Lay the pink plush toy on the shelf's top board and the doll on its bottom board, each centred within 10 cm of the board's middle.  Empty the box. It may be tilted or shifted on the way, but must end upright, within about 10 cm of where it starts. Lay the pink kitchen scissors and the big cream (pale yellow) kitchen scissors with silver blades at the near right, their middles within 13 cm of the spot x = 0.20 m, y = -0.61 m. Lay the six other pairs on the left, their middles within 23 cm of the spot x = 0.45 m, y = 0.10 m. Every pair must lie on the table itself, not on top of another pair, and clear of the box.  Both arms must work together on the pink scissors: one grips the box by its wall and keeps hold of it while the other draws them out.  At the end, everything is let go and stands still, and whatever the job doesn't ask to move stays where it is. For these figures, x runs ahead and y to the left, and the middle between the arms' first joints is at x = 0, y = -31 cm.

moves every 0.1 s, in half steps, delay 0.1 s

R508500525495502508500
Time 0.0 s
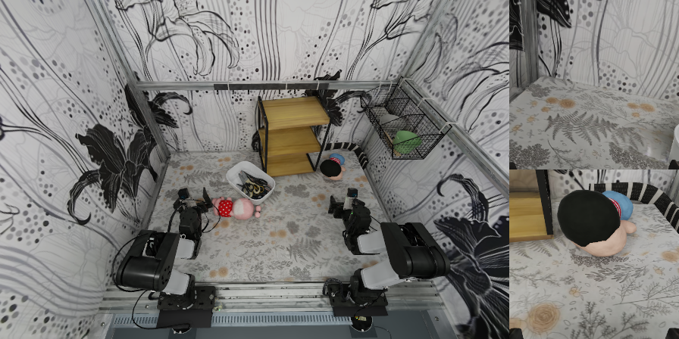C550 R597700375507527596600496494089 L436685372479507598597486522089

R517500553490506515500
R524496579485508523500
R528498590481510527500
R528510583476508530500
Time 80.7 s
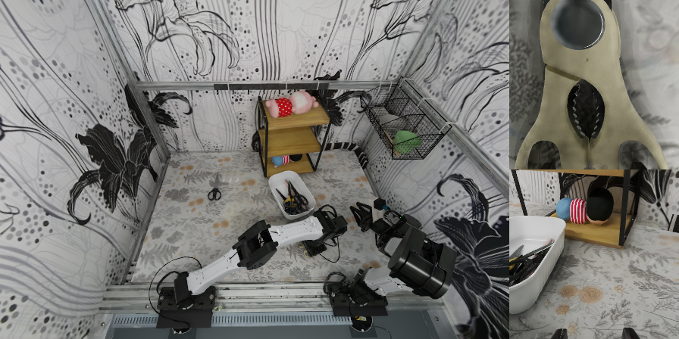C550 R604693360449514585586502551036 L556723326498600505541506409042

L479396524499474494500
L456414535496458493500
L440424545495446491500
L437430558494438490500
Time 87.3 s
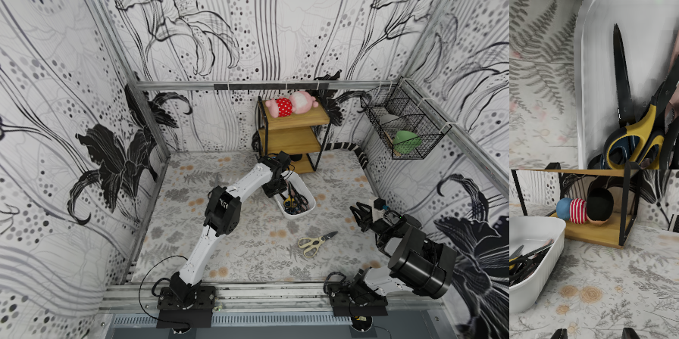C550 R604693360449514585586502551036 L526705382520597514589476538037

L500564496492500507500
L500562496492500507500
L499560494492500507500
L500560496492500507500
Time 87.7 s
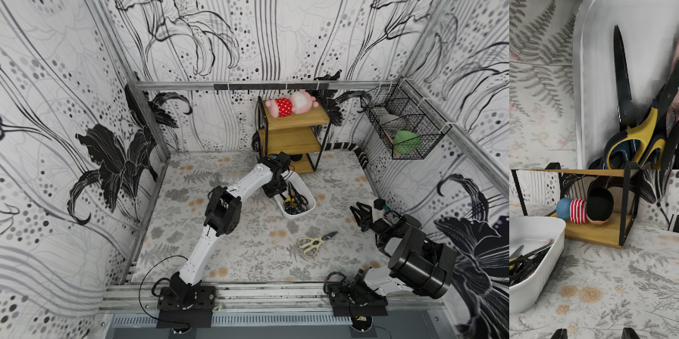C550 R604693360449514585586502551036 L527706382520597514589476538037

L497554495492500507500
L498536497494498506500
L499512498
L501494502
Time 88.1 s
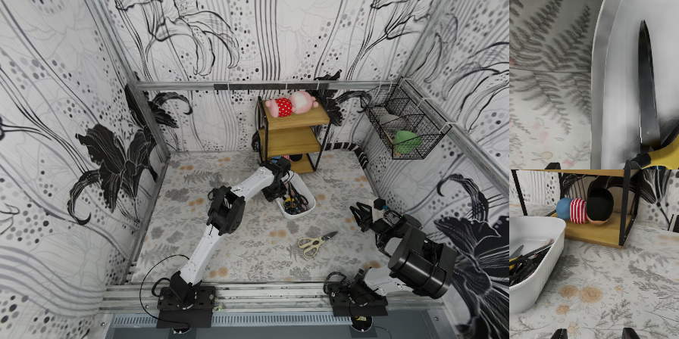C550 R604693360449514585586502551036 L526714381517598509590481539037

L501490502
L499490503
L499490503
L499490503
L499490503
L499490503
L501490502
L501490502
L501492502
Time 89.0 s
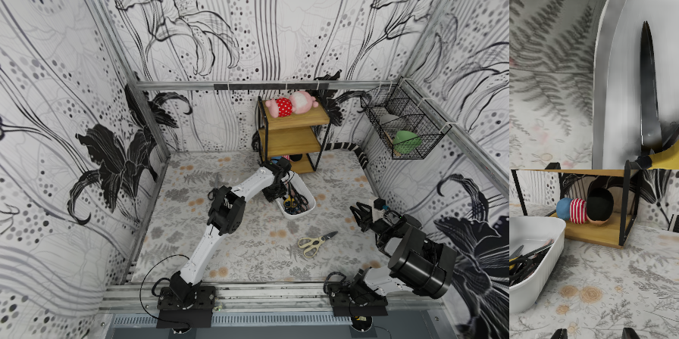C550 R604693360449514585586502551036 L526714381516598510590481539037

L500494500
hold
L500498500500500500464
L500498500500500500464
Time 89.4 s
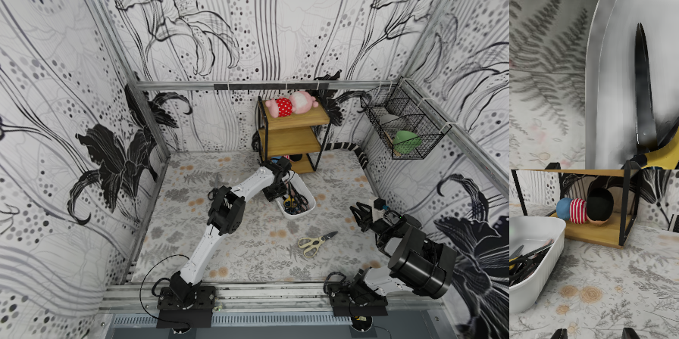C550 R604693360449514585586502551036 L527714382517598510590481539027

L500498500500500500483
hold
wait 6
L479498489
L457498479499502498498
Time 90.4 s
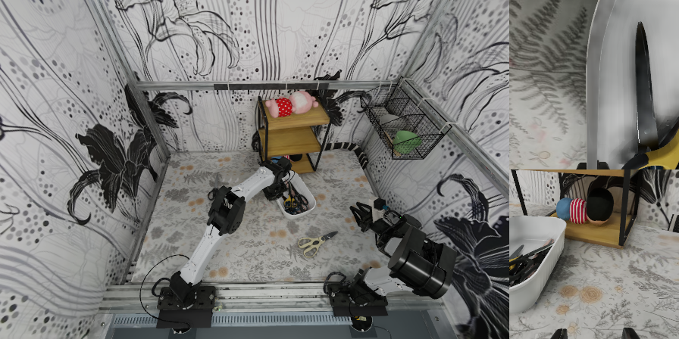C550 R604693360449514585586502551036 L527714381517598511590481539003

L436498466
L421498461498506501498
L414498469498506501498
L413498475500506500498
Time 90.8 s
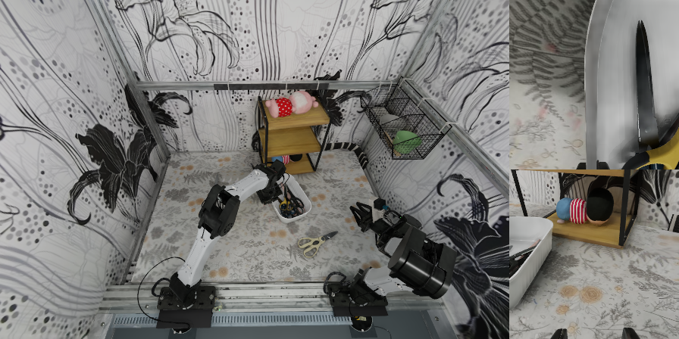C550 R604693360449514585586502551036 L519713376517598511590480539003

L410498481500506500498
L409498484500508500498
L406498491498508501498
L406500495499508503498
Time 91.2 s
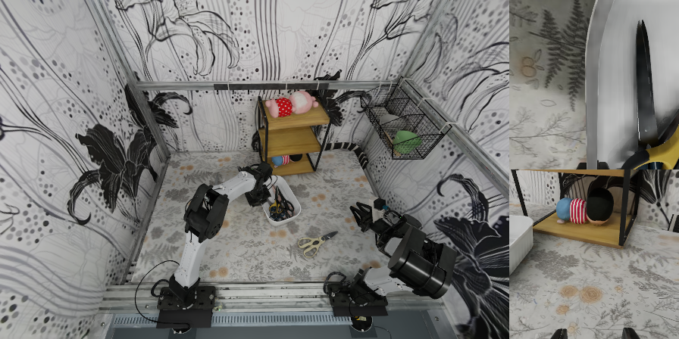C550 R604693360449514585586502551036 L507713373518598510590479537003

L407500500501508502498
L408500501501508502498
L408500510501508502498
L409500519501508502498
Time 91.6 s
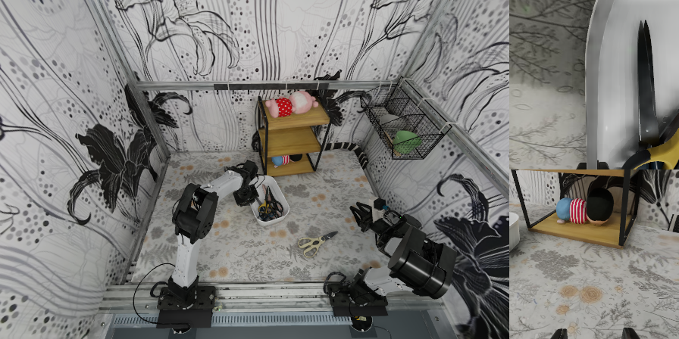C550 R604693360449514585586502551036 L494713374519598509591479535003

L418500526501508502498
L429500526501508502498
L444500524501508502498
L465500519501508502498
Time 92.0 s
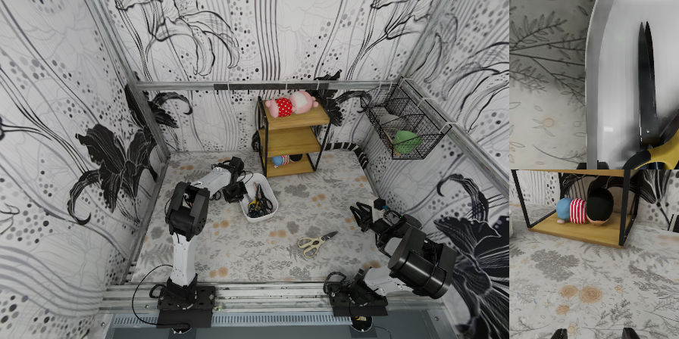C550 R604693360449514585586502551036 L483713378519598509592479534003

L472502519501506502498
L477506520
L479506524
L479506524
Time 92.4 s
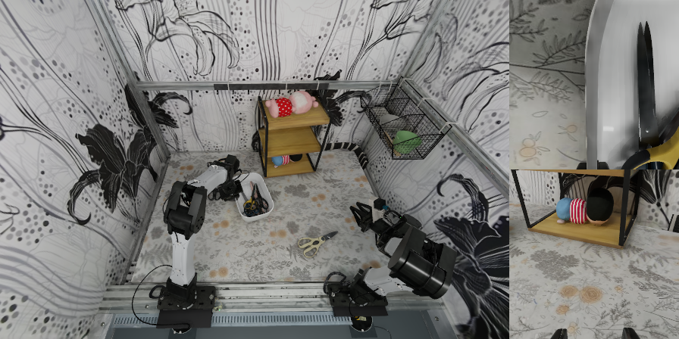C550 R604693360449514585586502551036 L479712379518598508593481532003

L479506524
L479508524
L479508524
L483508522501502497498
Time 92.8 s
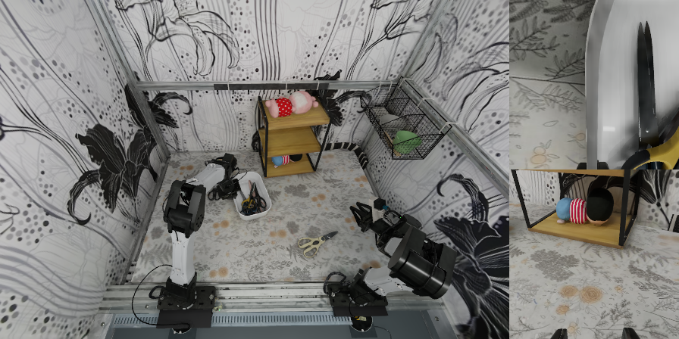C550 R604693360449514585586502551036 L476712381518598508593481531003

L486508520
L490508515
L493508511
L493508511
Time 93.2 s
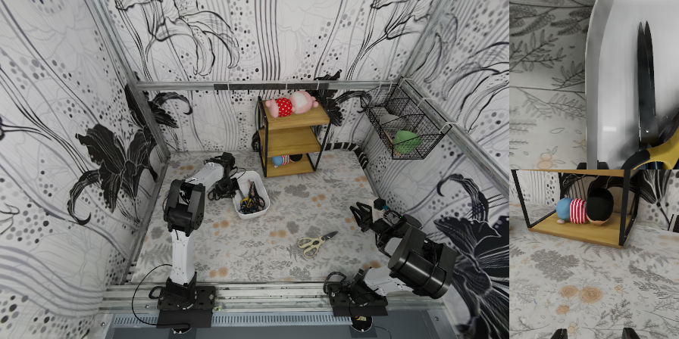C550 R604693360449514585586502551036 L475712382518598507593481531003

L493508511
L494508510
L497506507
L499506505
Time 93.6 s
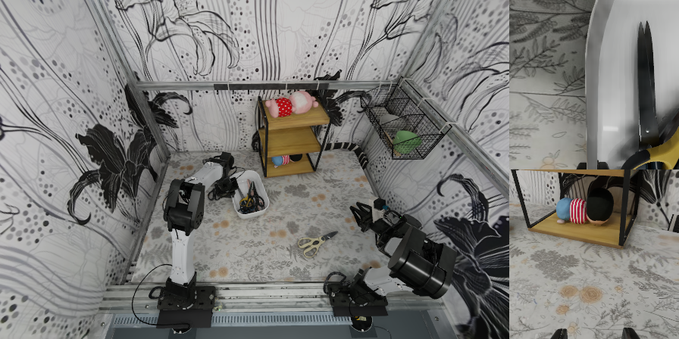C550 R604693360449514585586502551036 L474712383518598508593480530003

L500506504
L499504503
L501504502
hold
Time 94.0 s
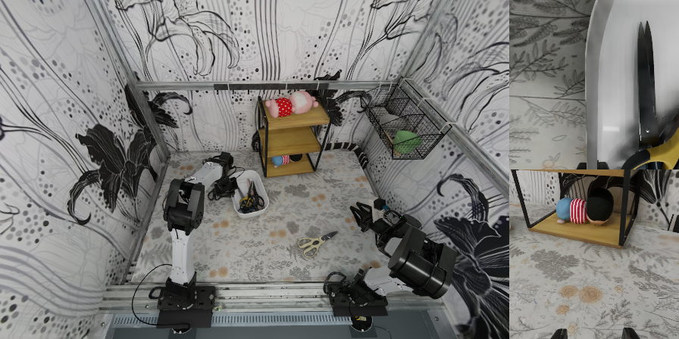C550 R604693360449514585586502551036 L474713384519598508593479530003

hold
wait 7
L502502499501500502524
L502502499501500502524
L501500497500502500518
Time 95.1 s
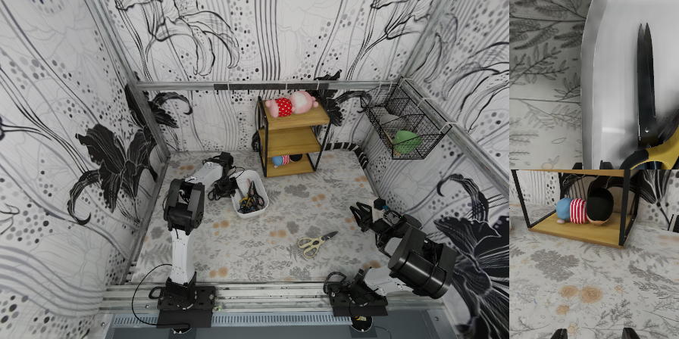C550 R604693360449514585586502551036 L474713385519598509593479532016

L499500491
L499502487
L501502486496504500500
L495476484
L490448483
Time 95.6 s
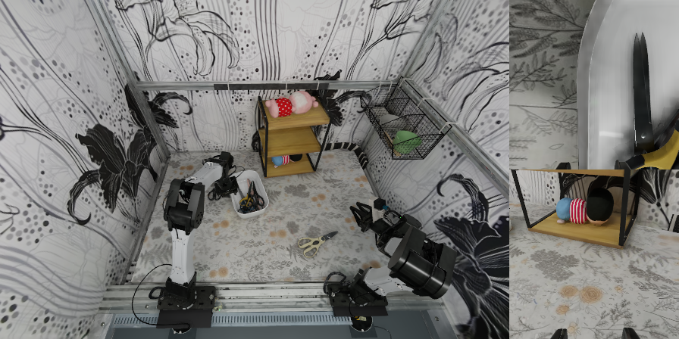C550 R604693360449514585586502551036 L474713385519598510592479532025

L504424484498508508500
L522400489502512515500
L549410489507518524500
L571432479505522532500
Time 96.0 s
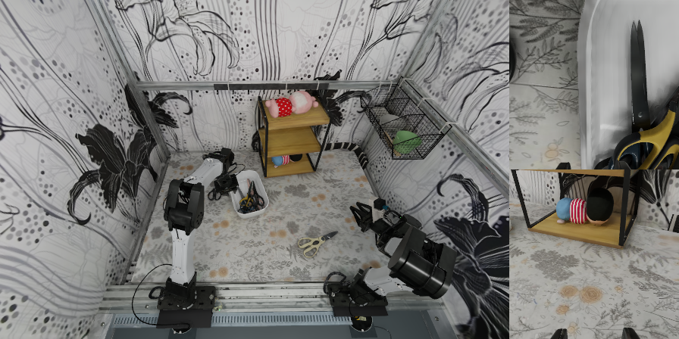C550 R604693360449514585586502551036 L475706385515599508594484530025

L562462470500518531500
L552484474498514532500
L536500479496508533500
L529504485498506532500
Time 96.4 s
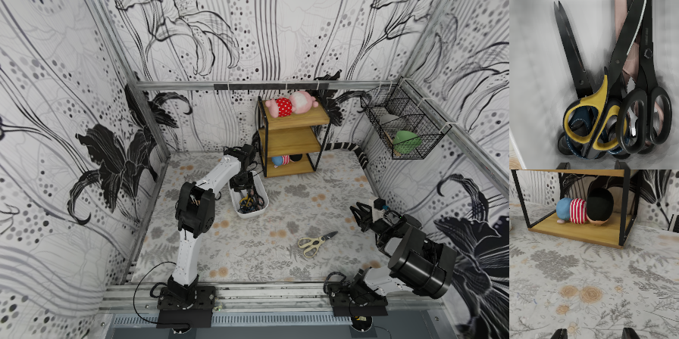C550 R604693360449514585586502551036 L489699382504599510599495515025

L522498489499504526500
L519500489502504522500
L513504490502502520500
L505510492501500518500
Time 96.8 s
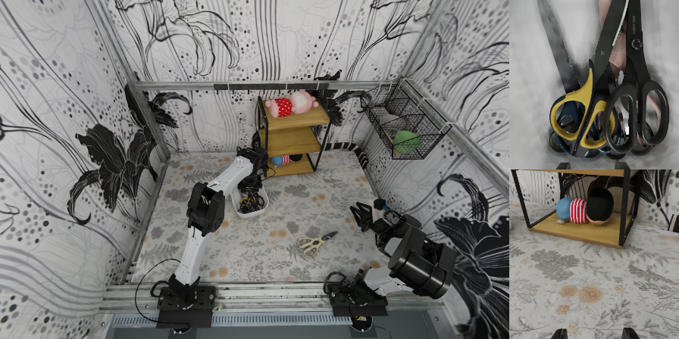C550 R604693360449514585586502551036 L495700380493599510599506511025

L507510496502500515500
L508508498501500513500
L509506499502502511500
L509504499502502511500
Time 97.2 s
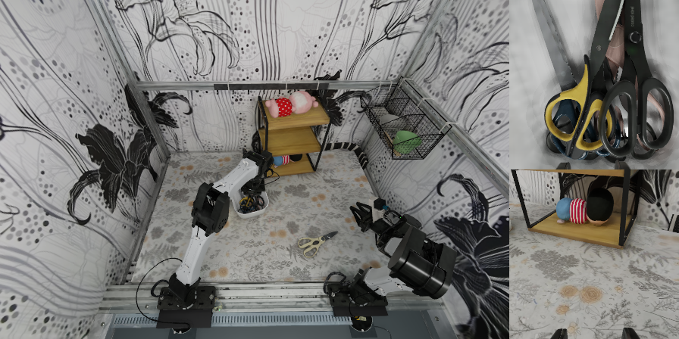C550 R604693360449514585586502551036 L497702379487599510599512509025

L508506498502502511500
L503502498502500508500
L499498498502500508500
L497496499501498506500
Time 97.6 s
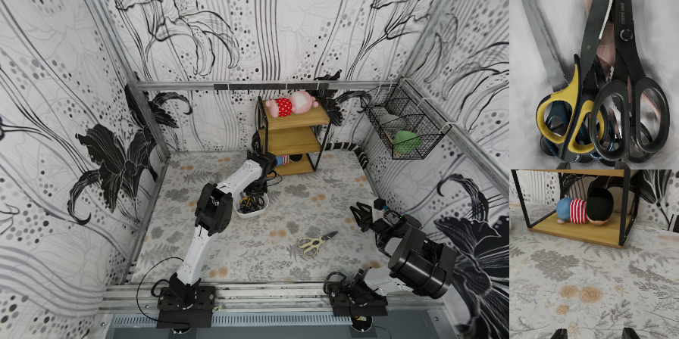C550 R604693360449514585586502551036 L498704379485598510599515507025

L496496500
L497496499
L497496499
hold
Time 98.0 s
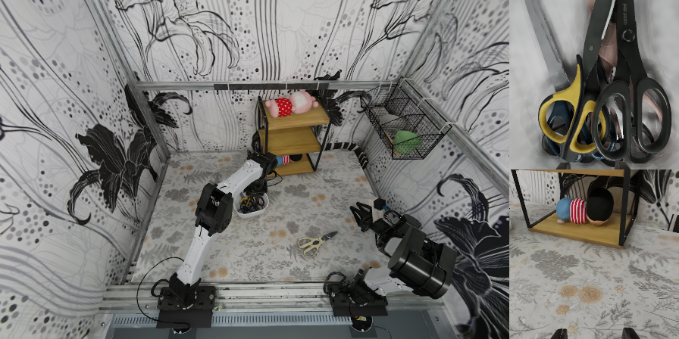C550 R604693360449514585586502551036 L498704379484598510598516508025

hold
hold
hold
hold
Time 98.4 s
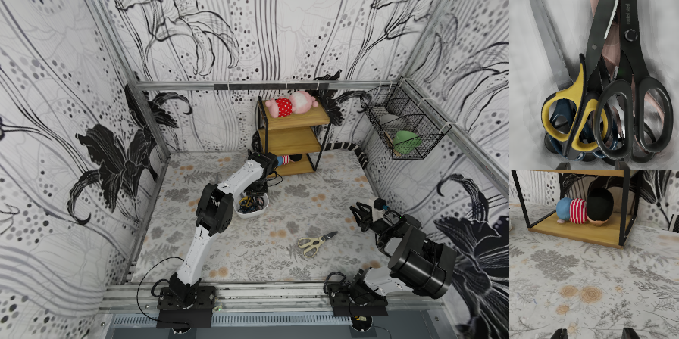C550 R604693360449514585586502551036 L498703378482598511598517508025

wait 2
L498514504496500493500
L495528503490500487500
L493540504490500487500
L494548501491502489500
L493548504493500492500
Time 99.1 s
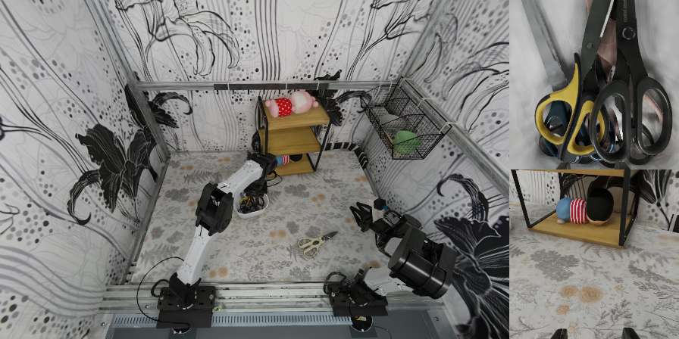C550 R604693360449514585586502551036 L498706378484598508599515508025

L498540504496502493500
L500534504499502494500
L498530504497502495500
L498528504497502495500
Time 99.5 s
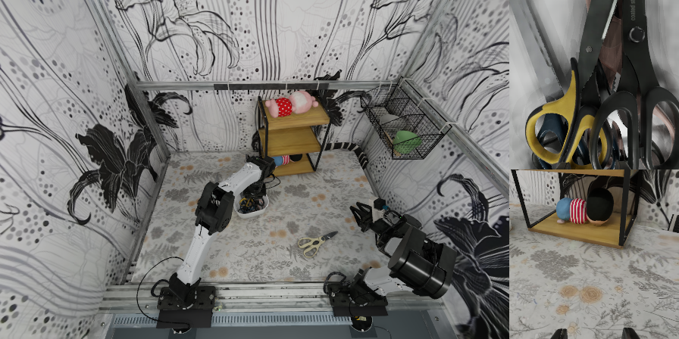C550 R604693360449514585586502551036 L497711378485599507599514508025

L496528505499502494500
L495528503497502495500
L494522501497500495500
L495512503497500495500
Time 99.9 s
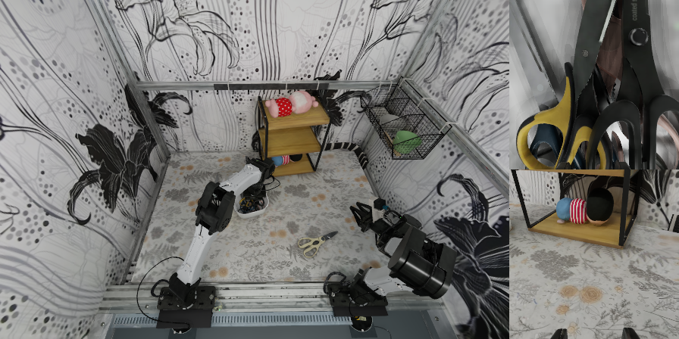C550 R604693360449514585586502551036 L497713379485599507599514507025

L497510502497500495500
L496510500497500495500
L495510499497500495500
L495510499
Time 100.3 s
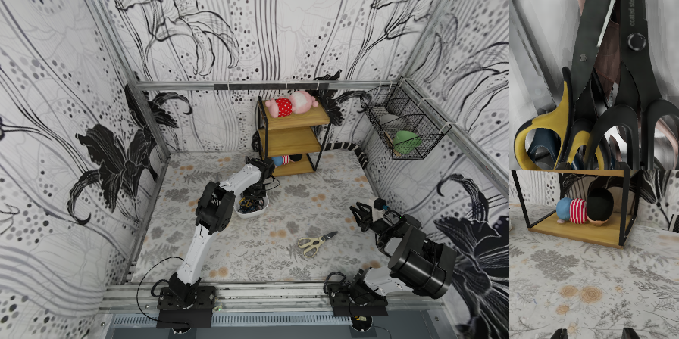C550 R604693360449514585586502551036 L497714379486599507599513508025

L497504499
hold
L503496501
hold
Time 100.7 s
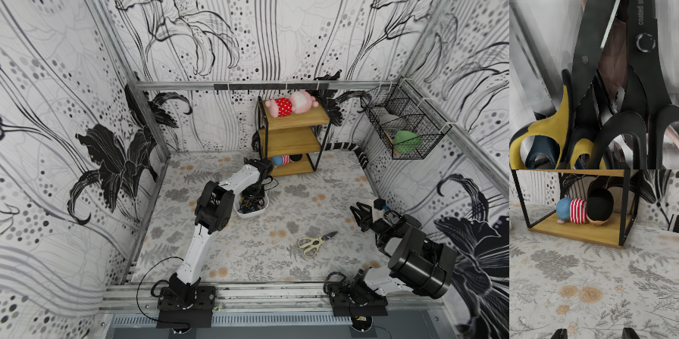C550 R604693360449514585586502551036 L496715379488599506599512507025

hold
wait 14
L500496500500500500475
L500496500500500500475
L500498500500500500490
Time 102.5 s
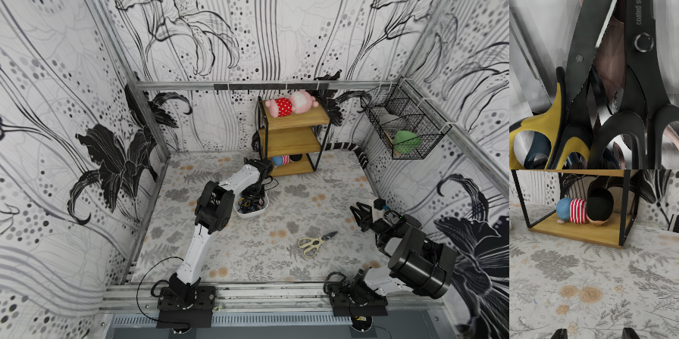C550 R604693360449514585586502551036 L496715379488599506599512507009

L501498502500500500494
L501498502500500500494
L501498502500502500494
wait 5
L504498502
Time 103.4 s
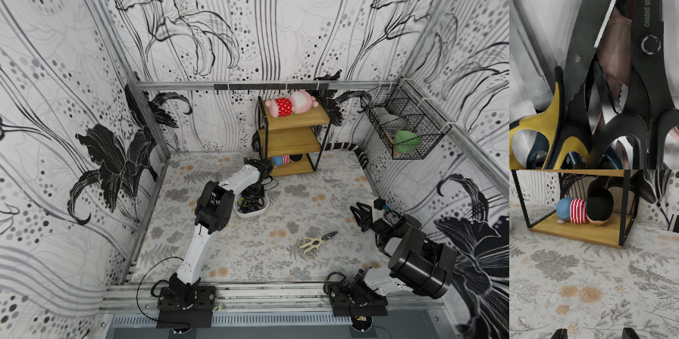C550 R604693360449514585586502551036 L496715379487599505599513507007

L502498503
L503500505
L503500505
L505500504
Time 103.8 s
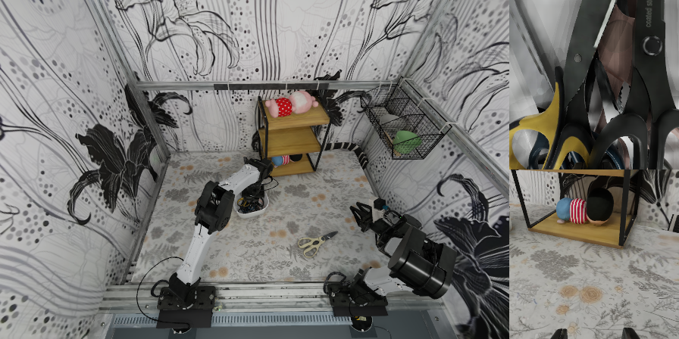C550 R604693360449514585586502551036 L496715378487599505599513507007

L503502505
L502502503
L502502503
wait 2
L501486502503498498494
L501468502507498496494
L501444502510498494494
L501418502514498492494
L501394502517498490494
L501380502519498489494
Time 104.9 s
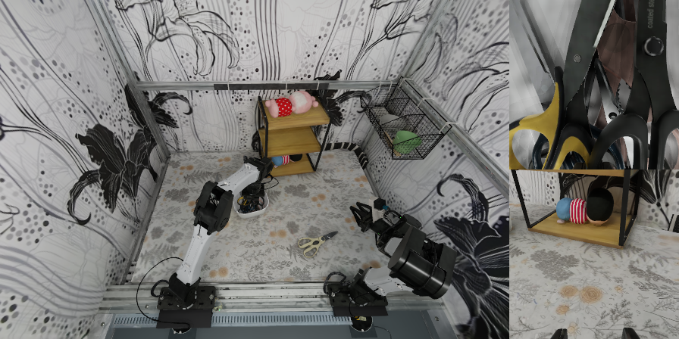C550 R604693360449514585586502551036 L496711379488599508599511507007

L499406498514498492494
L496440493507498496494
L492470491
L491484489
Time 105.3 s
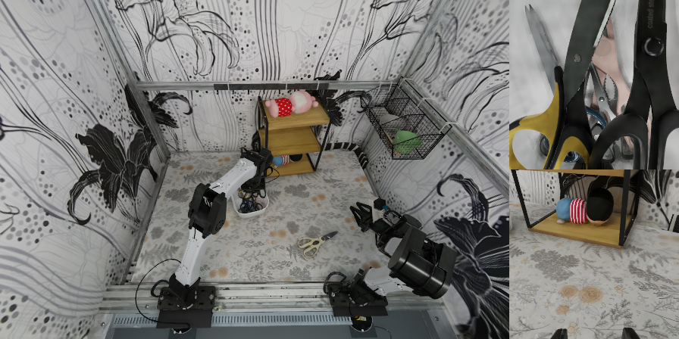C550 R604693360449514585586502551036 L498699381493599515600506507007

L492486491
L493484492
L495484496
L496484498
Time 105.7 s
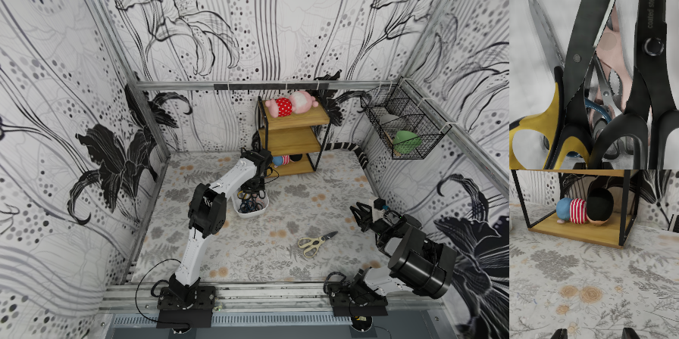C550 R604693360449514585586502551036 L497699379492599514600507507007

L497486499
L498488501
L498492501
L498500501
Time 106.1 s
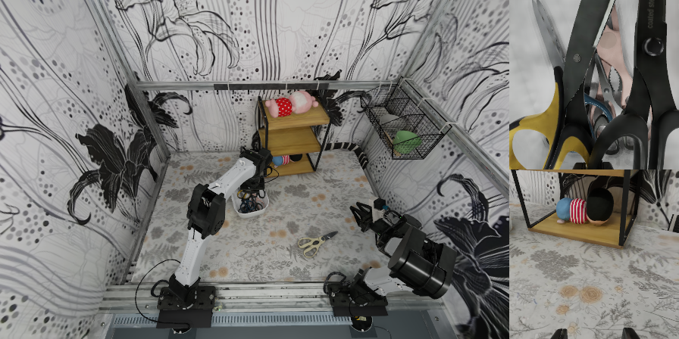C550 R604693360449514585586502551036 L497697379493599514600506507007

hold
L498504501
L498504501
L498504501
L498504501
L498504501
L500504500
L500504500
L500504500
L500504500
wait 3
L475498508499498503494
L449494516498496504494
L425492526494494506494
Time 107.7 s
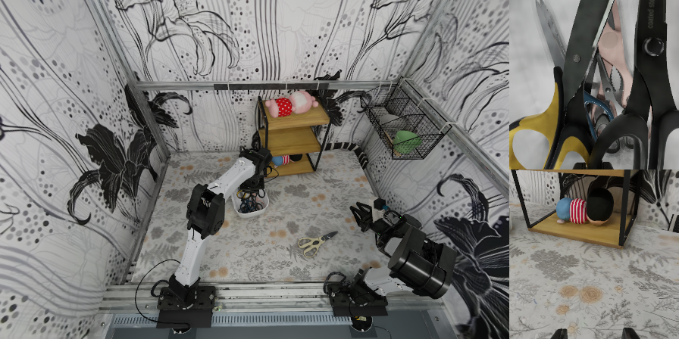C550 R604693360449514585586502551036 L496697380493599514599506509007

L413492533492494507494
L429492526494498506494
L433504524492502507494
L431518517489504509494
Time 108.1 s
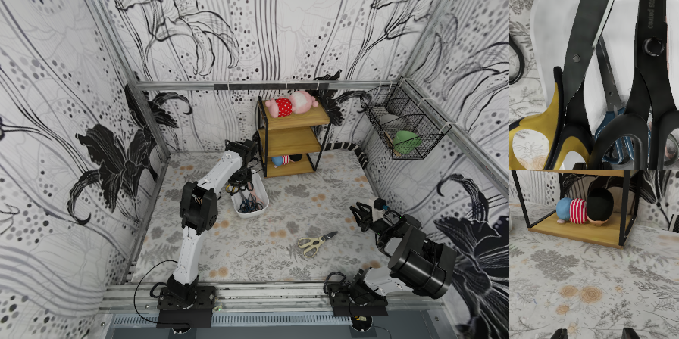C550 R604693360449514585586502551036 L482693386491599513598507516007

L442518516488504507494
L430520519490502506494
L423522520491502505494
L434522514491502505494
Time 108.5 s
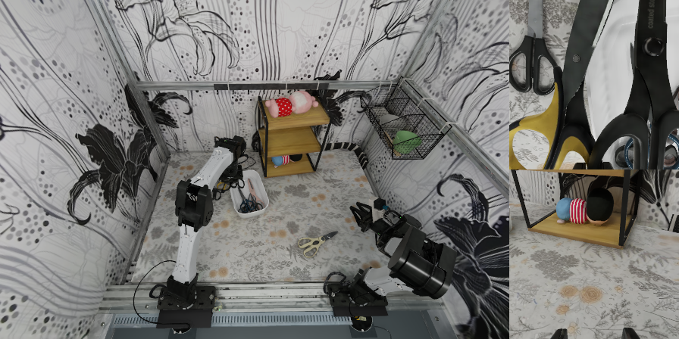C550 R604693360449514585586502551036 L472693389489599511598509518007

L431526513493502504494
L427528511493504504494
L438530509493506504494
L431532509495504503494
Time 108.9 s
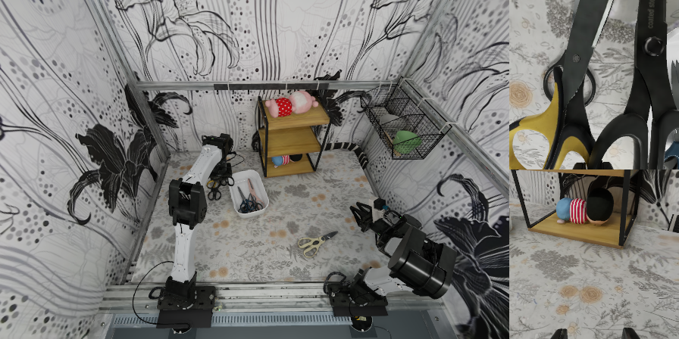C550 R604693360449514585586502551036 L459693391488599509597510521007

L427534511
L438532509497504502494
L432530510499504503494
L430532511501504502494
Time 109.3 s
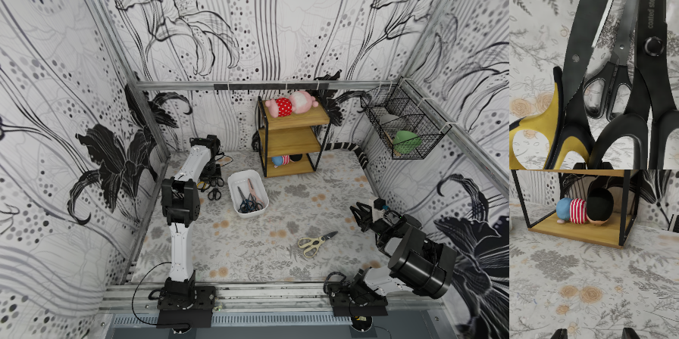C550 R604693360449514585586502551036 L447697392487599507597511523007

L440534508501504502494
L435532508
L431530513505502501494
L442528511505504501494
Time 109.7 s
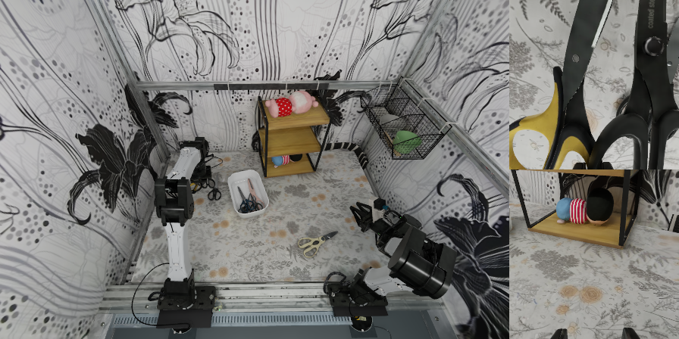C550 R604693360449514585586502551036 L436701393486599506596512525007

L434530511505502501494
L431530513505502501494
L441528514505504501494
L439538511505504501494
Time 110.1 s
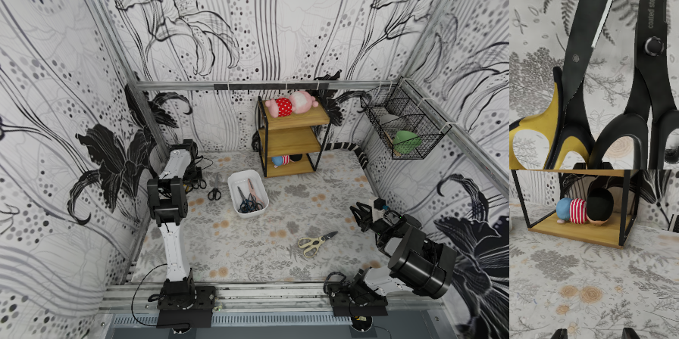C550 R604693360449514585586502551036 L425704394486599508595511528007

L442548509504504502494
L449552507
L464542510
L481548511502506499494
